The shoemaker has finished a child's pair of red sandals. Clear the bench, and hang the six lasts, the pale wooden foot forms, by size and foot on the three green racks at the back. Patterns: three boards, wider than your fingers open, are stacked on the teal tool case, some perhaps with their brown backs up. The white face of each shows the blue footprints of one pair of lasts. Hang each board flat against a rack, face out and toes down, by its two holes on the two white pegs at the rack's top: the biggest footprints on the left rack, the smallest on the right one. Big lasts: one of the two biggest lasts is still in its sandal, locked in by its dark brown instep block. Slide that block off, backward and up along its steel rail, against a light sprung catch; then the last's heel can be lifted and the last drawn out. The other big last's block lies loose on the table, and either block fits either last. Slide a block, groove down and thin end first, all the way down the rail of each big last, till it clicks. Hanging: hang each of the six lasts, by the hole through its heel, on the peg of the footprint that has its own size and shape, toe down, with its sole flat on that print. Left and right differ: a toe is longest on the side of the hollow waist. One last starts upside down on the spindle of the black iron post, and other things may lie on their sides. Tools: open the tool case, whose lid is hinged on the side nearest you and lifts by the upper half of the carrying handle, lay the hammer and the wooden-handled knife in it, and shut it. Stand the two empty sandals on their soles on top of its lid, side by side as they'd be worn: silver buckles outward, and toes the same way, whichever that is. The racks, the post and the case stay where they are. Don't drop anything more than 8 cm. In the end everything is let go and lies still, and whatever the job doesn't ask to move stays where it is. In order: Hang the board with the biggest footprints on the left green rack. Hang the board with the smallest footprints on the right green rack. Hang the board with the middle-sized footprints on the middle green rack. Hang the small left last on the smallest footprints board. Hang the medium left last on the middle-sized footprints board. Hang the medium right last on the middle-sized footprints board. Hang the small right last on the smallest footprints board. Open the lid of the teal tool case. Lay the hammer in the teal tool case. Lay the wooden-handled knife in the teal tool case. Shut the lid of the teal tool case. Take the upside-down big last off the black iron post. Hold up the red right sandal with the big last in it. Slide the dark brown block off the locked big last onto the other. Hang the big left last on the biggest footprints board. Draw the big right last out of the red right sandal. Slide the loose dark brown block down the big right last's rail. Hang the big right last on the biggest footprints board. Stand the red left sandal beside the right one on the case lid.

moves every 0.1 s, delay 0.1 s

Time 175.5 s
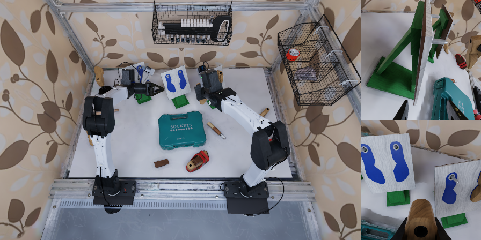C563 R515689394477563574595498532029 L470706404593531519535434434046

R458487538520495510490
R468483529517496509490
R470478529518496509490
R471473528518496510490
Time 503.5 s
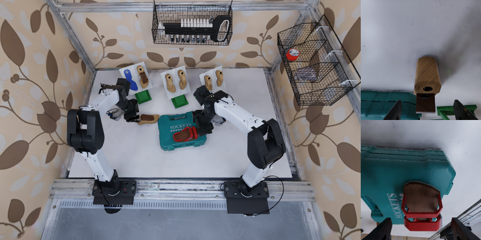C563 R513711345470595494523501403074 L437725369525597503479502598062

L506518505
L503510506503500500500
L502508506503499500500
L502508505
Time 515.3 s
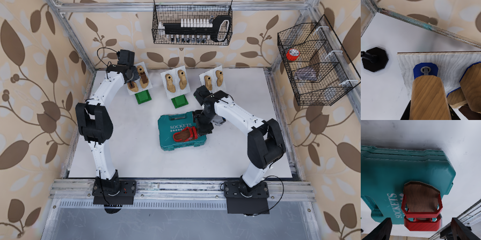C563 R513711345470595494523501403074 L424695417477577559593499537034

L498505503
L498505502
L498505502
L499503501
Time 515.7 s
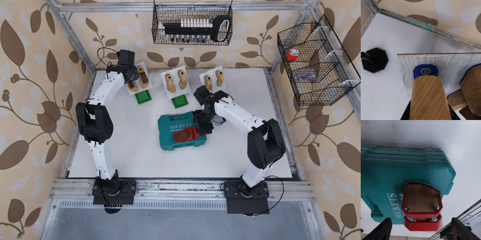C563 R513711345470595494523501403074 L424696418477577560593499538034

hold
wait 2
L500501501
L499502502
L499503504
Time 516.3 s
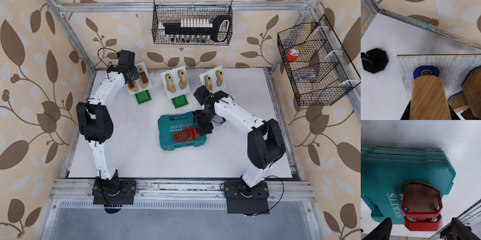C563 R513711345470595494523501403074 L424697418476576560592500538034

L499504505
L498504505498500499490
L498504505
L499502503
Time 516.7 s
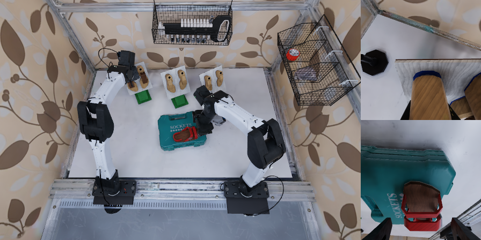C563 R513711345470595494523501403074 L423698420475576560592500539034

hold
hold
hold
R508493497502497498500 L501500499499501499530
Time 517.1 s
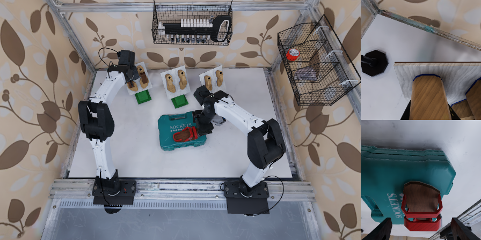C563 R513711345470595494523501403074 L423698420475577559592500539034

R517487494505494496500 L501500499499501499530
R528480488508491495495 L505492494500500499526
R536476484511489494495 L510484488
R543477481511488493500 L514477483502500499500
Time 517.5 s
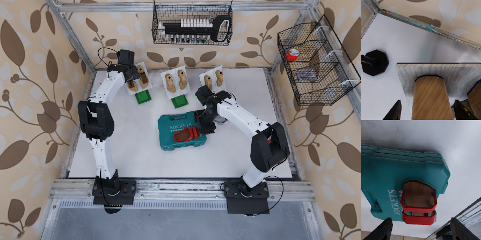C563 R517706342472596499529508404070 L422699420475577558592501539062

R533487487507490493500 L512476485
R534493487507489492500 L512470483504500499500
R536497485508488491500 L509469481503499500500
R544495482510487491500 L507471478
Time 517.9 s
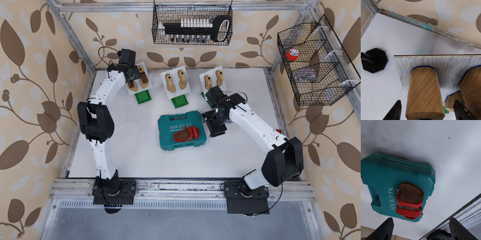C563 R527702338476597505537514408069 L425694418476577559593500538062

R534493487508490493500 L505478481
R535496489508489492500 L505477482
R537502488508488491500 L505474483503498500500
R545505484509487490500 L506469483504498499500
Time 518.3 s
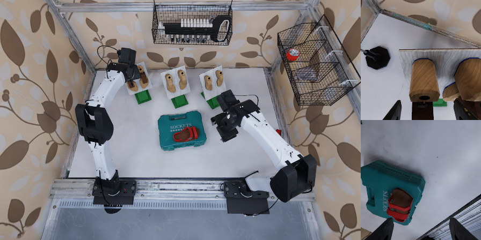C563 R538699334481597512546520414069 L426692415476578558593501538062

R535501488508488492500 L506469485505499499500
R535502490508487491500 L503478489503499499500
R537507490507487490500 L499489493501499500500
R544510488508486489500 L498498496499499500500
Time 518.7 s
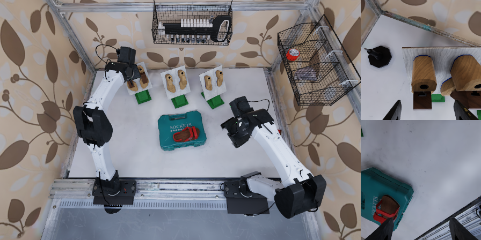C563 R550700329486597518555523419069 L427688413476577559593500538062

R534506492507488491500 L499498497
R532507493507487491500 L500497497
R535510493506486490500 L500498497
R541514491507485489500 L501498497
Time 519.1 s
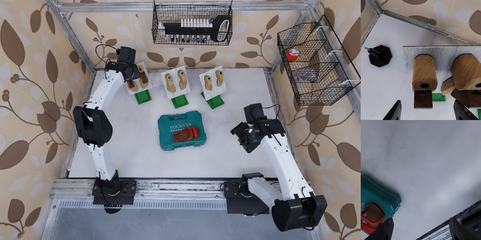C563 R562702325492597524562523425069 L427688413476577559593500538062

R531509496507487491500 L501498497
R530509498507485490500 L501498497
R532511500507484489500 L501498498
R540514498508485489500 L500498498
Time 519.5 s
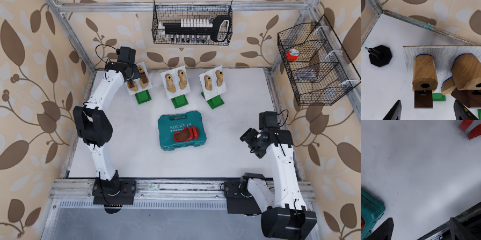C563 R574705321499596528569521431069 L427688413476577559593500538062

R529510501507486491500 L501497498
R528509504507483490500 L501497499
R529511506508482489500 L501497499
R538514504509483488500 L500497499
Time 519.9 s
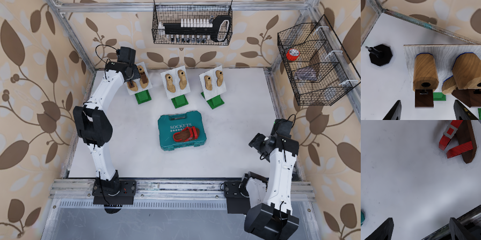C563 R585709318506595531576516437069 L426688412476578558592500538062

R530510506508485490500 L500497500
R530508510509482489500 L500497500
R531507513509481488500 L500497499
R534511511509483488500 L500497500
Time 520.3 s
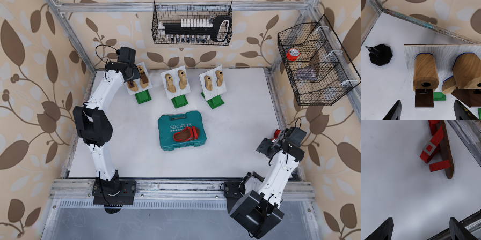C563 R595714317512593535582511444069 L426688412476578558592500538062

R530509512508484489500 L500497500
R525506514509485488500 L499497500
R522503516510485489500 L500497500
R518503515509487490500 L500497500
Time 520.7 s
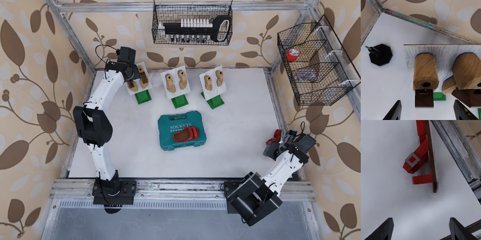C563 R603718317516591539588505452069 L426688412476578558592500538062

R515501514508489492500 L500497500
R509502514507492494500 L499497500
R506503513506494496500 L499498500
R504505513505496498500 L500498500
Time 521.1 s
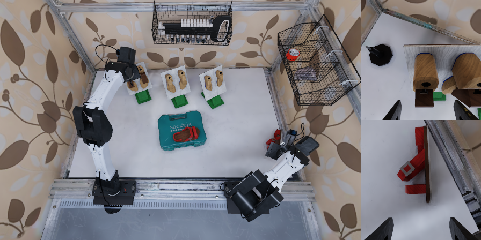C563 R607719318518589543591502458069 L426688412476578558592500538062

R504506512505497498500
R504506512505497498500
R503504511505497499500
R502501511504497499500
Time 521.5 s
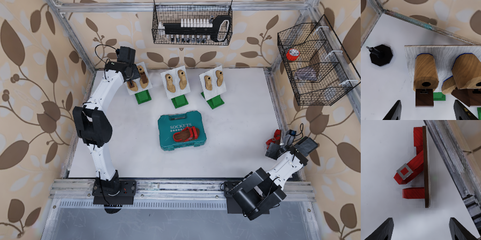C563 R608722319518588543591501458069 L426688412476577559592500538062

R501499510504497499500
R500498509504497499500
R500499508504498499500
R500499508504498499500
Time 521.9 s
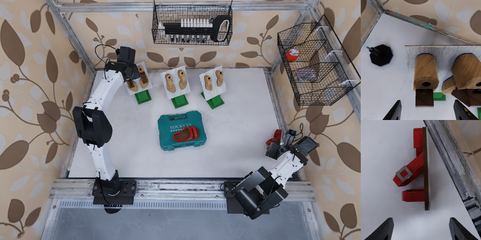C563 R608722320519588544591501459069 L426688412476577559592500538062

R500499507503498500500
R499499504
R500500503
R500499501
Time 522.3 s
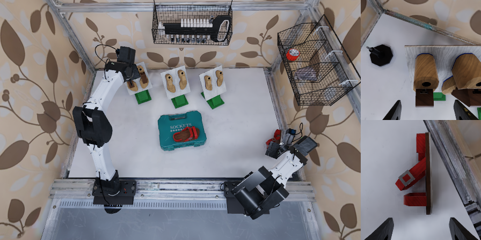C563 R608722321518587546592502460069 L426688412476577559592500538062

hold
hold
hold
R501507503500500499500
R502515508
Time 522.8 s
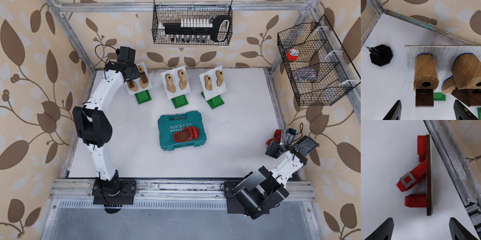C563 R608722322518586547592502461069 L426688412476577559592500539062

R503520510499501498500
R505519510499502497500
R510513509500503496500
R511507506500504495500
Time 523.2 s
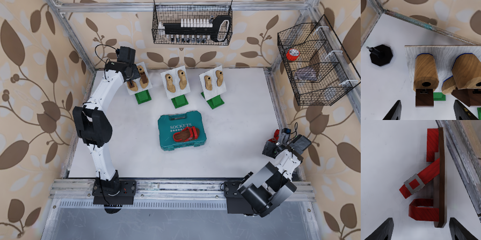C563 R607728325515587547593503464069 L426688412476577559592500539062

R511506504500504496500
R509506503500504496500
R508508502499504497500
R506509502498504497500
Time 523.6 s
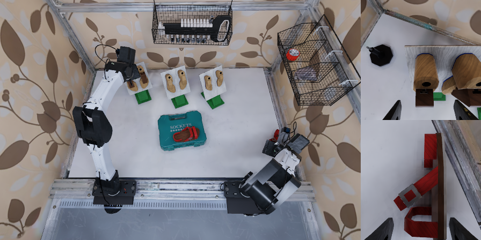C563 R608730327518586548593501464069 L426688412476577559592500539062

R506509502498504497500
R507508501499504498500
R507505499499504498500
R506502499499504498500
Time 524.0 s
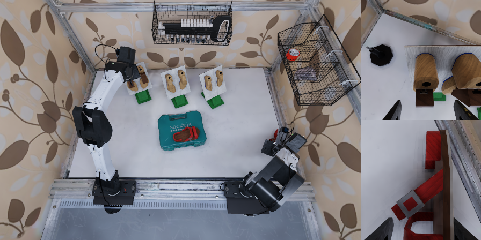C563 R608732328518586547593500463069 L426688412476577559592500539062

R506501498499504498500
R505502497498503498500
R504502497498503499500
R503502497498503499500
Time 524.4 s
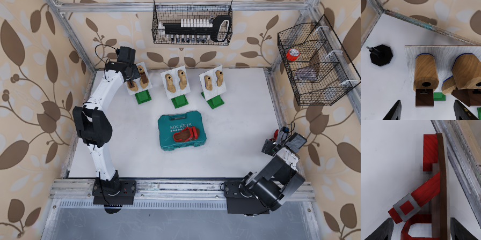C563 R609732328520586547593499462069 L426688412476577559592500539062

R502502498
R501501499
hold
hold
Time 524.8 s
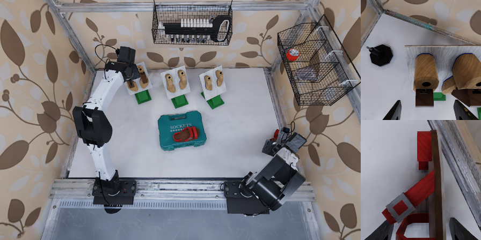C563 R610733328522587545592498460069 L426688412476577559592500539062

hold
R499500500500499500460
R499500500500499500460
R499500500500499500460
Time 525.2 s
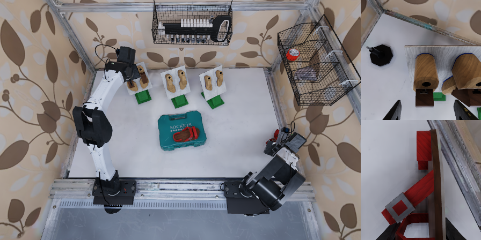C563 R610733328522587545592498460041 L426688412476577559592500539062

R499500500501499500460
R499500500500499500460
R499500500500499500460
hold
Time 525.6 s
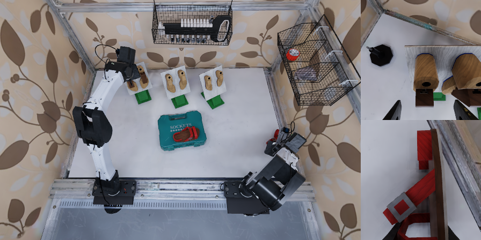C563 R610733328522586545592498460041 L426688412476577559592500539062

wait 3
R501494501501500499490 L501499497501505500500
R503488503502500498490 L503498493502510501500
R502476502 L507495485503517501500
R503466503503500498490 L512490479504523501500
R503462503503498499490 L515485477506527500527
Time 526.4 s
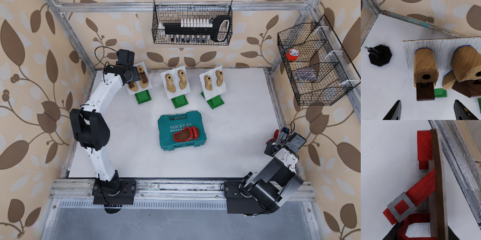C563 R609729327522586545592497460041 L428687407481577561596500529062

R502465502502497501490 L516484477506529500527
R487471494498494506490 L517488478506529501514
R475473487496491509490 L518492479505529501500
R474475487496491509490 L516497483504524501500
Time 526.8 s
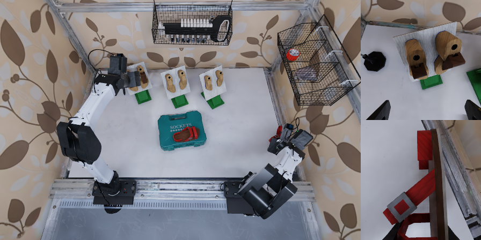C563 R607720326518587546594499465041 L431682399498573569600499505089

R469476485496491510490 L515498485503523501500
R464477484494490511490 L514499484503522501500
R459475483494489511490 L514499481503522501500
R469479488496491509490 L512500485503517500500
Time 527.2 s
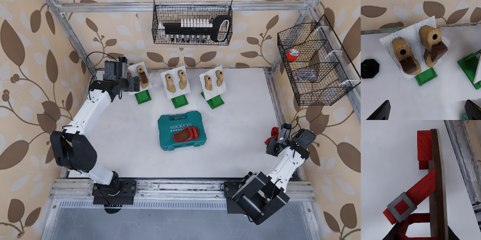C563 R599714322507590542596505473041 L433681394509571570599500486089

R466479488496491510490 L512499485503518500500
R463480486495491511490 L513500484503519500500
R458475485494490511490 L513502480503521500500
R455473485494490512490 L515502477504522500500
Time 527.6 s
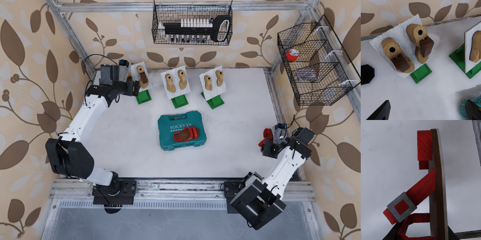C563 R589709318496593537598512482041 L436679389519569570596501472089

R454475484493490513490 L516501476504523500500
R453477483492491514490 L517501477504523500500
R452478483492492514490 L517502477504523501500
R452477484492493514490 L516504476504523501500
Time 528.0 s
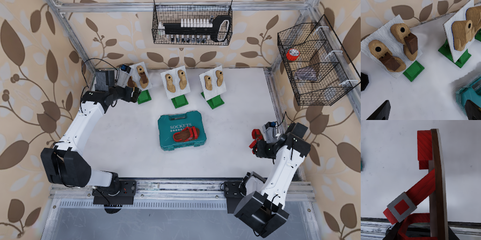C563 R576703315482594529598520496041 L439678382531567568590503456089

R452477485492494514490 L516505475504523500500
R466481489494498511490 L513504481503518500500
R465483490494499511490 L514505481502518500500
R462483491493498512490 L515506479502519500500
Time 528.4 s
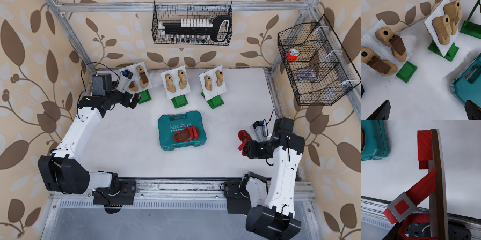C563 R564699312471593522596529504041 L441677377541564565582506443089

R454480492492495513490 L515509474502521500500
R467482495494499511490 L512509477501517500500
R466484497493500511490 L513509476500518500500
R463486497492499511490 L514510475501519500500
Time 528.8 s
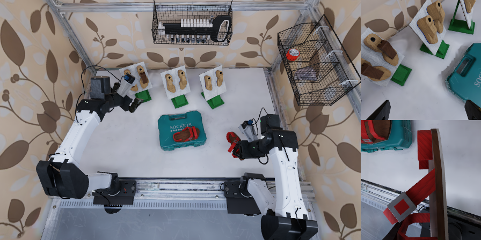C563 R553696310461591513592538511041 L444677373549562561573510432089

R454484497491495513490 L515512471501521500500
R452484501491496514490 L516513469501522500500
R451484505491497514490 L517512468501523500500
R451485507492497514490 L517511469501523500500
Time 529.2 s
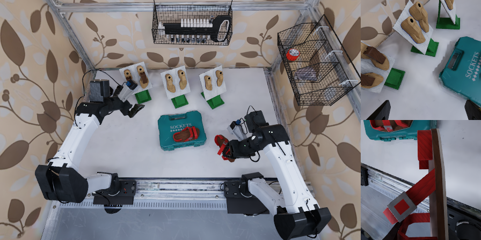C563 R539694307452587498586548517041 L447678366557561555560514422089

R450486509492496515490 L517513467501524500500
R449487512493496515490 L518514466501524499500
R450487512493495516490 L518514466501524499500
R449488514493494516490 L519514466501524499500
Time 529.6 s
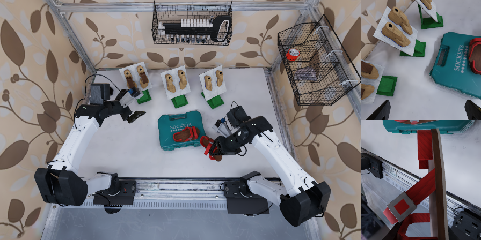C563 R525694309444581484579558518041 L450680360565561545545518412089

R449489516493494517490 L520513466501524499500
R450490516493493516490 L519514465501524499500
R450492517493492517490 L520514464501524499500
R450492518493492518490 L520515464501524499500
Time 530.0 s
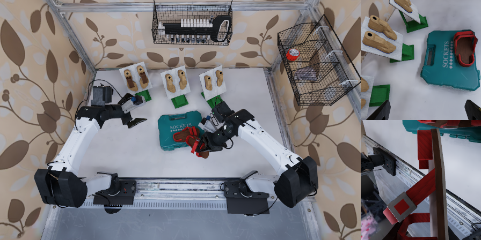C563 R512696313438573471571568519041 L454682353571561536528523407089

R452493518493492518490 L520515465501523498500
R453495519493491518490 L520516464501524498500
R453496521492489519490 L521516464501525498500
R458496520493489518490 L519514466501523498500
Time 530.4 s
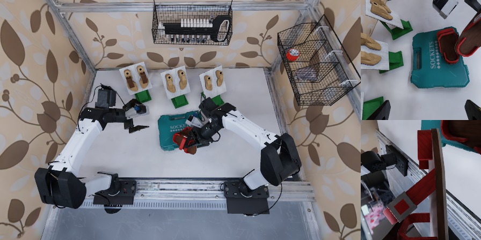C563 R499699319433562459561577517041 L458685347575562524508528404089

R465495516494490517490 L521517464500525498500
R471493511494490517490 L523521462500527499500
R480489505496493514490 L519519468498522498500
R488489501496495510490 L518520470498521498500
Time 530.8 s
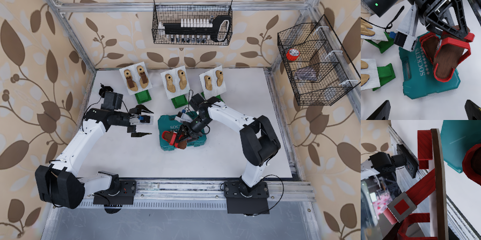C563 R489702325430551451549585518041 L464688339577562512487534407089

R495488496497497507490 L516519472497520498500
R496488497497498505490 L516518473497519498500
R496490498497499504490 L515517475496517498500
R495490499497499503490 L513515478496515498500
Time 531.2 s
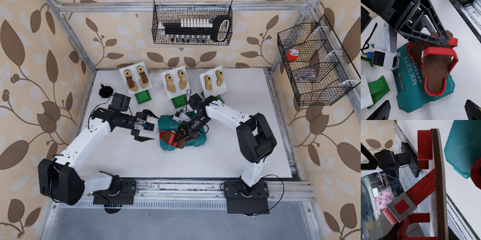C563 R489701324429549449546587519041 L468691336577563503473537411089

R496492499498500503490 L512515481494511498500
R497496499 L511515483493508497500
R499499498 L510514485493505497500
L511514487493504497500
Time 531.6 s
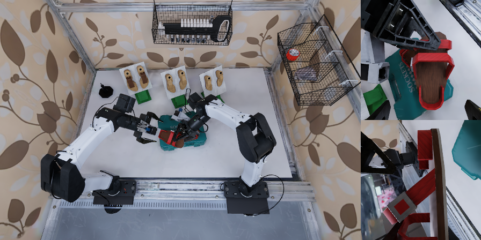C563 R488699324428546448544588518041 L470694334577564498466538414089

L511513488493504497500
L510512490493503497500
L507512490493502498500
L505511490492502498500
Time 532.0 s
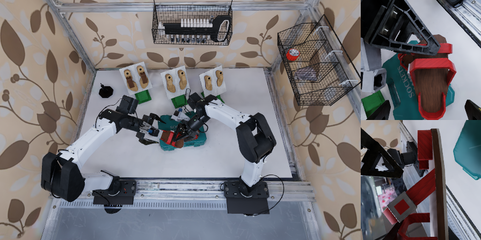C563 R488699324428546448543588517041 L473695333578563497465539415089

L503510490492502498500
L502510490492502499500
L502509489492502499500
L502509489492502499500
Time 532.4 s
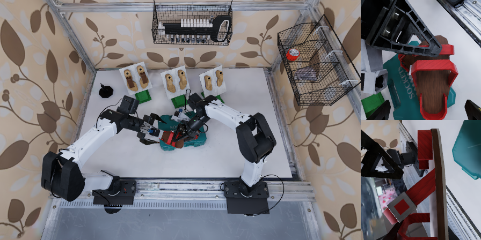C563 R488699324428546448544588517041 L473695333578563497465538415089

L502508489493502498500
L501504491495501498500
L501500494497501498500
L501498498
